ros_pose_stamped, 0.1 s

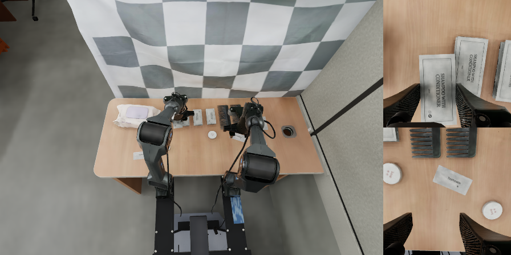R 212 -194 109, 1 2 -100, 3 -100 -2, 61. L 327 103 52, 16 9 -98, 15 -99 -7, 46. Camera -174 29 940, 46 0 -89, -1 -100 0
right_pose: {position: {x: 0.2121, y: -0.1938, z: 0.1093}, orientation: {x: -1.000, y: -0.014, z: -0.005, w: 0.012}}
right_gripper: {position: 0.0607}
left_pose: {position: {x: 0.3271, y: 0.1033, z: 0.0525}, orientation: {x: -0.993, y: -0.071, z: -0.082, w: 0.041}}
left_gripper: {position: 0.0462}

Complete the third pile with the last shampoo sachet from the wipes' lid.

right_pose: {position: {x: 0.2020, y: -0.2008, z: 0.1081}, orientation: {x: -1.000, y: -0.018, z: 0.002, w: 0.005}}
right_gripper: {position: 0.0614}
left_pose: {position: {x: 0.3349, y: 0.0901, z: 0.0552}, orientation: {x: -0.992, y: -0.031, z: -0.115, w: 0.033}}
left_gripper: {position: 0.0398}
